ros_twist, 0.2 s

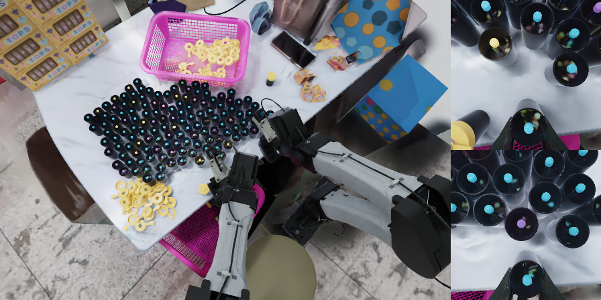R 242 -285 33, 47 -9 -88, -18 -98 1, 27. L 267 -105 29, 47 -12 -87, -26 -97 -1, 27. Camera 156 -1 762, 21 -23 -95, -73 -69 1

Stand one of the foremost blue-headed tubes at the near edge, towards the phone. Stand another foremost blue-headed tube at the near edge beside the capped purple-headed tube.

right_twist: {linear: {x: 0.005, y: -0.002, z: 0.015}, angular: {x: -0.01, y: -0.02, z: 0.00}}
right_gripper: {position: 0.023}
left_twist: {linear: {x: 0.004, y: -0.003, z: 0.033}, angular: {x: -0.05, y: -0.03, z: 0.00}}
left_gripper: {position: 0.023}
